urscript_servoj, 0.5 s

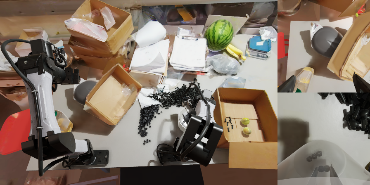R joints -30 71 35 -49 -5 -45, 169 -311 36, 13 3 -99, 27 -96 1, 18. L joints 13 77 99 -84 6 11, 273 280 312, 48 2 -88, 3 -100 -1, 92. Camera -177 -34 865, 55 0 -83, -3 -100 -2
servoj([-0.5251, 1.2309, 0.6057, -0.8579, -0.0821, -0.7854]) # right
rq_move(204) # right
servoj([0.2306, 1.3388, 1.7247, -1.4726, 0.0966, 0.1891]) # left
rq_move(0) # left

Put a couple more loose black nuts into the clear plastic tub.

servoj([-0.5225, 1.2229, 0.6034, -0.8582, -0.1102, -0.7892]) # right
rq_move(217) # right
